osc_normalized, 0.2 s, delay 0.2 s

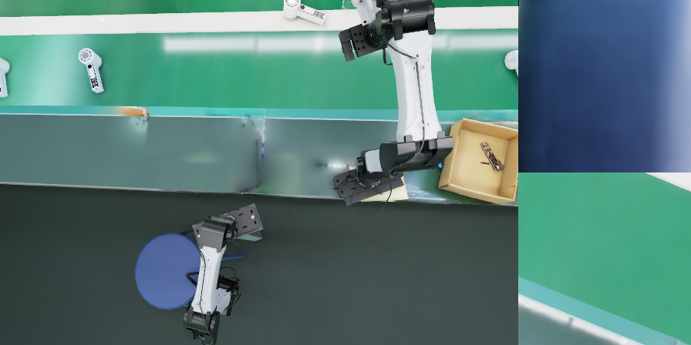R 277 -278 297, 44 0 -90, 0 -100 0, 95. L -93 484 -307, 53 84 -15, 9 12 99, 31. Camera -136 37 1037, 25 4 -97, -32 -94 -12

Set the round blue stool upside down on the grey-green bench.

[0.000, 0.000, 0.000, 0.000, 0.000, 0.000, -1.00, -0.020, 0.017, 0.126, 0.006, -0.010, -0.016, 1.00]
